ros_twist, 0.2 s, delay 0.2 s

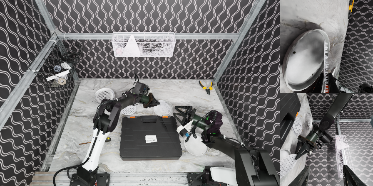R 300 -151 209, 50 87 -1, 1 0 100, 61. L 454 -75 67, 5 -87 -48, 6 -48 88, 11. Camera -123 48 879, 64 0 -77, 0 -100 0

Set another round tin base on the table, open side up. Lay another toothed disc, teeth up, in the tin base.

right_twist: {linear: {x: 0.000, y: 0.000, z: 0.000}, angular: {x: 0.00, y: 0.00, z: 0.00}}
right_gripper: {position: 0.061}
left_twist: {linear: {x: -0.002, y: 0.018, z: -0.049}, angular: {x: 0.55, y: 0.05, z: -0.01}}
left_gripper: {position: 0.026}
